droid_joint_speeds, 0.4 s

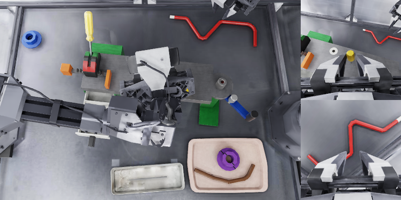R joints -63 19 8 11 67 -114, 345 -235 76, -15 14 -98, 67 74 1, 28. L joints -9 33 -29 53 98 -107, 99 -25 223, 81 9 -58, 16 -98 7, 17. Camera -151 -22 794, 29 1 -96, 0 -100 -1

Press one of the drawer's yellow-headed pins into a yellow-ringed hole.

[0.00, 0.00, 0.00, 0.00, 0.00, 0.00, 0.52, 0.00, 0.12, 0.04, 0.26, -0.14, 0.17, 1.00]
